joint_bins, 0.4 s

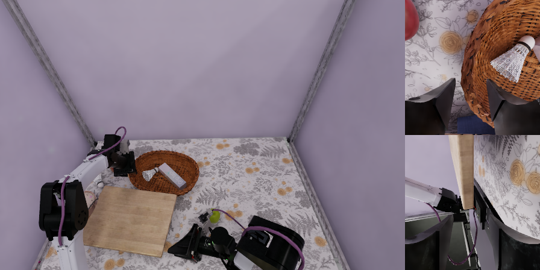R joints 52 105 16 76 -21 85, 148 42 85, 27 94 -21, -4 -21 -98, 51. L joints 0 122 96 -35 6 -8, 493 282 73, 49 -10 -87, 7 -98 16, 45. Camera -75 -62 885, 71 0 -71, -2 -100 -1

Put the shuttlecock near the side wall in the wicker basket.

128 128 128 128 128 128 152 129 104 126 106 129 129 136
